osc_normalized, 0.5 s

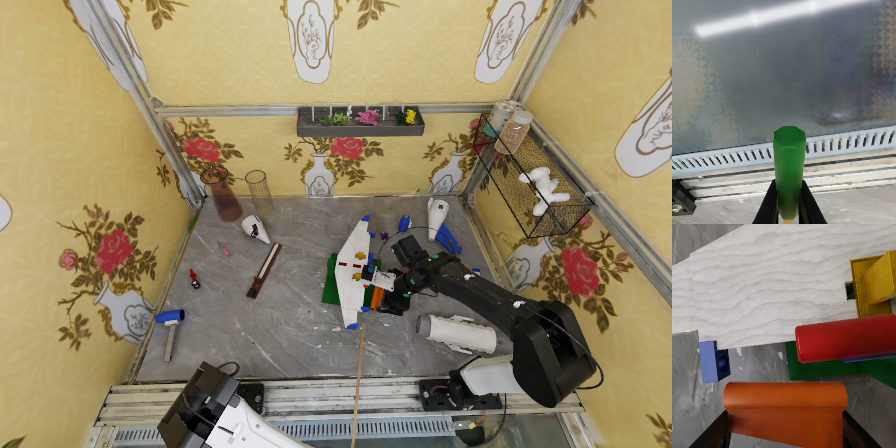R 230 -125 102, 8 44 -90, 95 -31 -6, 70. L -135 -10 103, 13 -2 -99, 18 98 1, 13. Camera -109 17 849, 64 -1 -77, -2 -100 0

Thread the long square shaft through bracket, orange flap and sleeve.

[0.003, 0.013, 0.000, 0.000, 0.000, 0.000, -0.42, 0.000, 0.000, 0.000, 0.000, 0.000, 0.000, 1.00]
